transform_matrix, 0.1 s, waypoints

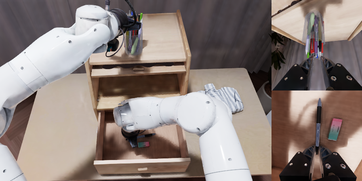R 422 48 33, 9 2 -100, -97 -24 -10, 9. L 646 39 521, 83 -29 -48, 30 95 -4, 17. Camera 9 -3 983, 58 2 -81, 0 -100 -3
right matrix: 0.244 -0.965 0.094 0.422 -0.970 -0.242 0.023 0.048 0.001 -0.097 -0.995 0.033; gripper: 0.009
left matrix: -0.473 0.303 0.828 0.646 0.109 0.952 -0.286 0.039 -0.875 -0.045 -0.483 0.521; gripper: 0.017

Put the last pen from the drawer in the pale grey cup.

right matrix: 0.241 -0.967 0.085 0.420 -0.971 -0.240 0.020 0.044 0.001 -0.087 -0.996 0.082; gripper: 0.000
left matrix: -0.473 0.304 0.827 0.625 0.109 0.952 -0.287 0.048 -0.875 -0.046 -0.483 0.540; gripper: 0.016
